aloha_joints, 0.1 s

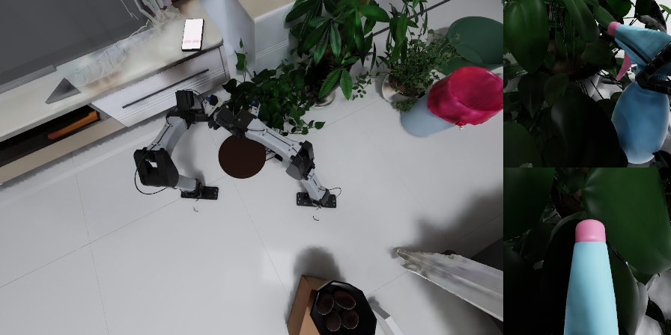R joints 60 128 129 -81 41 77, 327 37 185, 63 -21 -74, -34 -94 -2, 32. L joints 0 88 62 -26 61 47, 355 165 204, 31 -87 -39, -94 -34 1, 71. Camera -76 -12 882, 26 6 -97, 7 -100 -4
[0.003, 1.533, 1.088, -0.461, 1.058, 0.820, 0.77, 1.048, 2.238, 2.251, -1.409, 0.714, 1.339, 0.35]

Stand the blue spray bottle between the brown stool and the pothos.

[0.004, 1.535, 1.081, -0.459, 1.066, 0.825, 0.78, 1.049, 2.240, 2.245, -1.427, 0.820, 1.353, 0.00]
